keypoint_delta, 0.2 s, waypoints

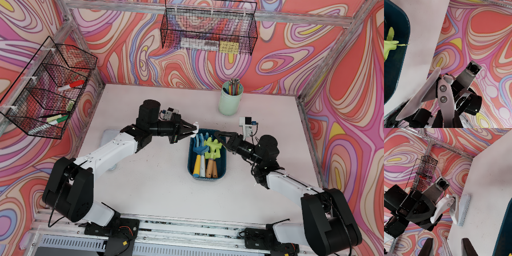R 115 680 408, -85 4 53, 22 93 29, 29. L 19 670 426, 94 30 18, 24 -93 27, 10. Camera 901, 2 84 54, 100 -2 0

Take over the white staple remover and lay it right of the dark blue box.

R492502500498487488488480487 L504482487498485514508466520
